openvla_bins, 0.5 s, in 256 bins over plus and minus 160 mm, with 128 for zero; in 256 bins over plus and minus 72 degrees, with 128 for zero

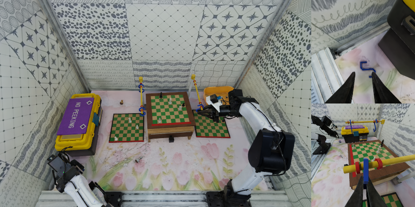R 232 44 794, -92 7 38, 19 -77 61, 5. L -427 338 760, -50 28 82, 52 -66 54, 36. Camera 879, 1 -63 -78

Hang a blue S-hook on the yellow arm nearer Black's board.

137 124 129 129 129 128 0 128 128 128 128 128 128 110
